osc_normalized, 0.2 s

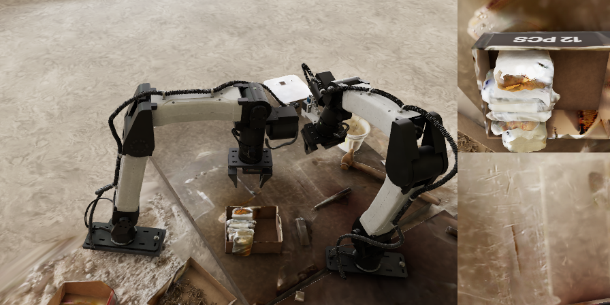R 267 -185 152, 22 11 -97, 46 -89 0, 57. L 88 -4 177, -6 1 -100, 13 -99 -2, 58. Camera -579 -34 919, 72 9 -69, 12 -99 0

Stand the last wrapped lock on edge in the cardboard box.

done
